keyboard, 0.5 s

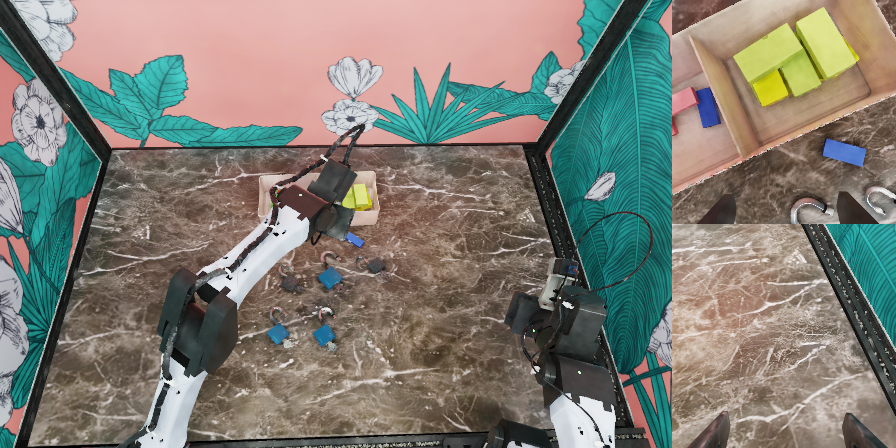R 378 783 279, 20 67 72, 96 0 -27, 68. L -11 823 482, 12 88 47, 93 6 -35, 60. Camera 920, 0 87 49, 100 0 0

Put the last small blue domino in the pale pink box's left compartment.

R> x1 L> d39 f16 e9 l2
